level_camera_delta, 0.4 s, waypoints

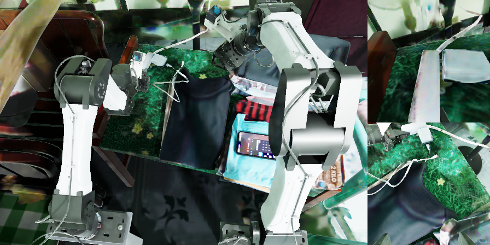R 81 545 524, -43 80 42, 65 -4 76, 70. L -200 770 676, 21 35 91, 94 17 -28, 20. Camera 794, -5 87 49, 100 5 0

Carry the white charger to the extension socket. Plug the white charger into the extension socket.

R500500500500500500501 L500498505499497490480
